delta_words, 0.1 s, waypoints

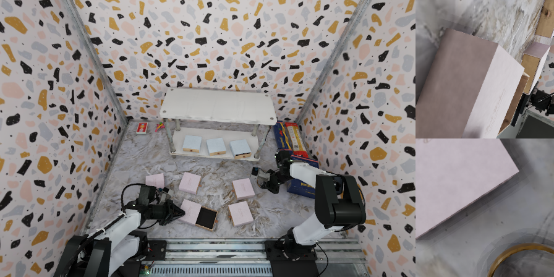R 293 844 394, -34 93 10, 38 4 92, 4. L -97 822 255, 83 54 13, 50 -83 24, 4. Camera 870, 1 77 64, 100 -2 0

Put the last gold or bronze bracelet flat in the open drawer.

R left 13 up 33 near 18 tipaway 2 close 4 L left 12 down 21 near 7 tipnear 3 ccw 3 tipleft 6 open 1
